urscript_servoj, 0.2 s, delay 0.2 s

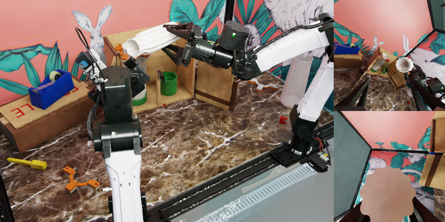R joints 52 80 47 49 1 89, 287 32 363, 64 71 28, 20 19 -96, 57. L joints -22 19 45 -26 2 -39, 193 216 359, 91 -41 -1, -31 -71 63, 86. Camera -474 480 797, 67 -40 -62, -51 -86 0
servoj([0.9010, 1.3897, 0.8232, 0.8477, 0.0184, 1.5458]) # right
rq_move(106) # right
servoj([-0.3802, 0.3314, 0.7790, -0.4494, 0.0342, -0.6859]) # left
rq_move(29) # left

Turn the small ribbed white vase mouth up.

servoj([1.0529, 1.4723, 0.8798, 0.9502, 0.3113, 1.7382]) # right
rq_move(147) # right
servoj([-0.8125, 0.2958, 0.5989, -0.0172, -0.3538, -0.6979]) # left
